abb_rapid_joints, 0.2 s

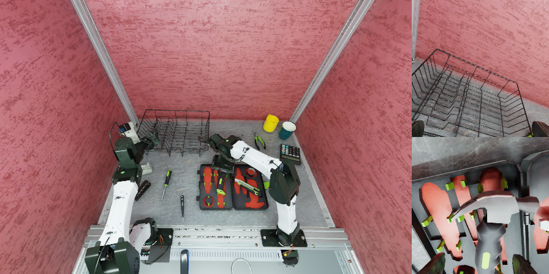R joints 43 116 101 -70 0 55, 298 -27 102, 4 5 -100, -21 -98 -6, 64. L joints 10 58 49 -2 12 -24, 368 330 312, 98 -4 -21, 5 -90 43, 99. Camera -113 58 898, 62 0 -78, 1 -100 1
T_ROB_R: MoveAbsJ [42.9,115.8,100.7,-70.1,-0.3,55.0], vmax, fine, tool0;
T_ROB_R: g_MoveTo 64.2;
T_ROB_L: MoveAbsJ [9.7,57.9,48.5,-2.0,12.0,-24.3], vmax, fine, tool0;
T_ROB_L: g_MoveTo 99.2;

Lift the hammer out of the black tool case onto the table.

T_ROB_R: MoveAbsJ [43.6,117.6,103.1,-74.3,-0.1,56.2], vmax, fine, tool0;
T_ROB_R: g_MoveTo 63.8;
